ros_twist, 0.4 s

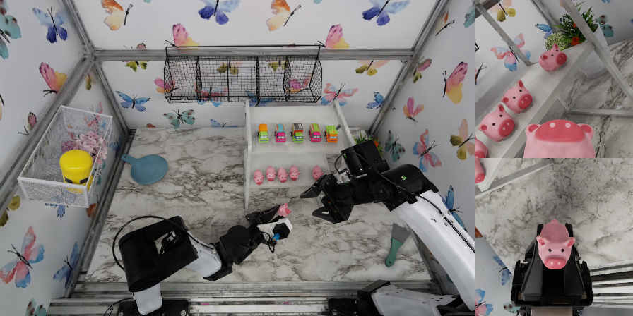R 213 -133 265, 22 57 -79, -57 -58 -58, 53. L 238 -64 172, 68 -74 0, -58 -54 -61, 22. Camera -126 68 872, 63 -1 -77, -1 -100 1

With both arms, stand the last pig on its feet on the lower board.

right_twist: {linear: {x: 0.000, y: 0.001, z: -0.001}, angular: {x: 0.00, y: -0.02, z: 0.00}}
right_gripper: {position: 0.053}
left_twist: {linear: {x: -0.001, y: 0.000, z: -0.001}, angular: {x: 0.01, y: 0.01, z: 0.00}}
left_gripper: {position: 0.017}
